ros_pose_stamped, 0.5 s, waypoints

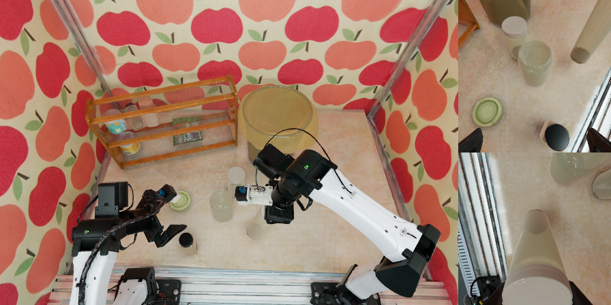R 178 -63 229, -1 20 -98, 99 -10 -3, 54. L 170 208 226, 43 -61 -67, -83 -56 -2, 95. Camera -97 33 919, 57 3 -82, 2 -100 -2
right_pose: {position: {x: 0.1784, y: -0.0626, z: 0.2294}, orientation: {x: -0.738, y: -0.667, z: -0.063, w: 0.077}}
right_gripper: {position: 0.0539}
left_pose: {position: {x: 0.1705, y: 0.2078, z: 0.2255}, orientation: {x: 0.804, y: -0.432, z: 0.365, w: 0.185}}
left_gripper: {position: 0.0950}

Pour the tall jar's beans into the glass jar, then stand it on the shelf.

right_pose: {position: {x: 0.1687, y: -0.0549, z: 0.2932}, orientation: {x: -0.767, y: -0.580, z: -0.163, w: 0.222}}
right_gripper: {position: 0.0371}
left_pose: {position: {x: 0.1655, y: 0.1579, z: 0.2293}, orientation: {x: 0.761, y: -0.483, z: 0.389, w: 0.192}}
left_gripper: {position: 0.0960}
